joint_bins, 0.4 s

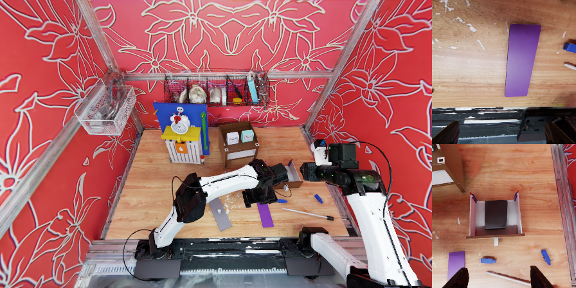R joints -1 51 67 -66 -2 -2, 228 -309 268, 64 0 -77, 0 -100 0, 59. L joints -69 124 115 -74 5 -76, 149 -117 128, -4 -14 -99, 13 -98 14, 81. Camera -153 63 862, 66 0 -75, -1 -100 -1

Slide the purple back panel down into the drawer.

128 128 128 128 128 128 162 113 155 156 120 120 118 223
